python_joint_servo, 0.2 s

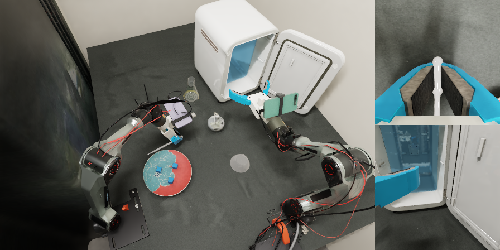R joints -3 89 -31 -4 -55 141, 483 -225 232, 96 27 -11, 27 -96 -1, 157. L joints 42 106 -84 -13 56 175, 362 90 21, 16 -30 -94, -88 -47 0, 8. Camera -173 50 962, 54 -1 -84, -4 -100 -2
right.servo_j([-0.046, 1.561, -0.536, -0.068, -0.955, 2.461])
right.gripper.move(0.157)
left.servo_j([0.731, 1.843, -1.465, -0.231, 0.985, 3.061])
left.gripper.move(0.008)

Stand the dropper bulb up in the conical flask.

left.servo_j([0.731, 1.836, -1.473, -0.230, 0.994, 3.052])
left.gripper.move(0.002)
